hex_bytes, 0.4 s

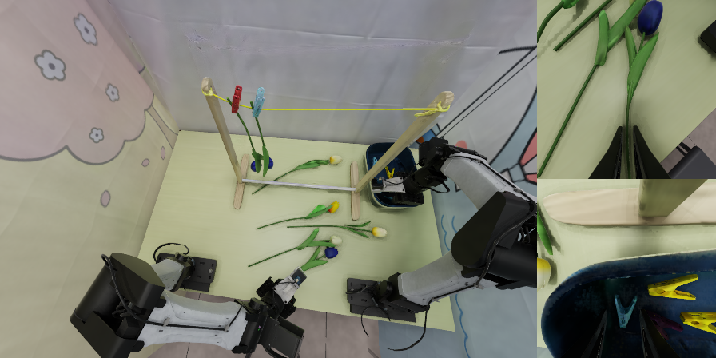R 395 694 202, -14 99 -10, 12 11 99, 42. L 24 700 -66, 40 83 38, 68 0 -73, 15. Camera 730, -4 93 37, 100 5 0

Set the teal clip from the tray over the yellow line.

8008198147F68038078D77F67FD806800800800D80
